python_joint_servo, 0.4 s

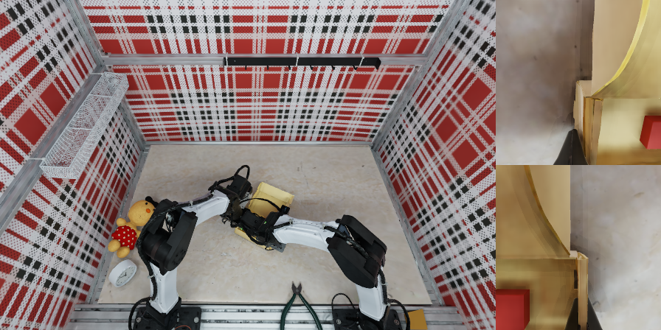R joints 56 116 76 -48 25 83, 261 -42 27, 36 -22 -91, -47 -88 3, 5. L joints -31 110 70 -36 4 -4, 334 95 27, 17 -18 -97, -46 -88 8, 0. Camera -96 57 911, 62 1 -78, 1 -100 0
right.servo_j([0.974, 2.026, 1.318, -0.841, 0.430, 1.446])
right.gripper.move(0.005)
left.servo_j([-0.539, 1.920, 1.225, -0.631, 0.069, -0.065])
left.gripper.move(0.000)

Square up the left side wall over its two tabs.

right.gripper.move(0.000)
left.servo_j([-0.527, 1.901, 1.287, -0.705, 0.070, -0.053])
